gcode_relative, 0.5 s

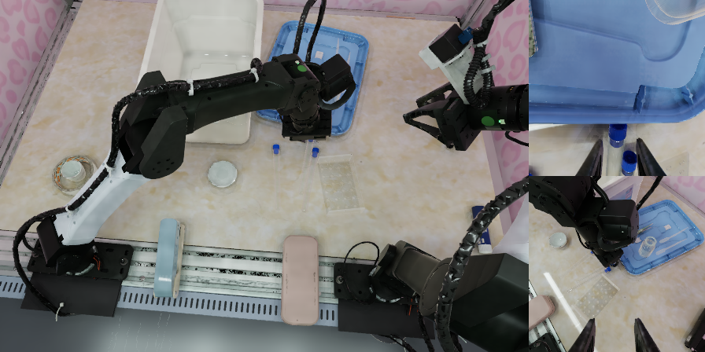R 226 -285 270, 42 56 -71, 79 -62 -2, 36. L 313 -150 23, 13 -23 -96, -3 -97 23, 31. Camera -99 -71 704, 41 3 -91, 8 -100 0

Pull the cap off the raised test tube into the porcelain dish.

T2 G91 G1 X-0.7 Y4.9 Z-0.5 A-0.4 B0.2 C0.1 S22.7
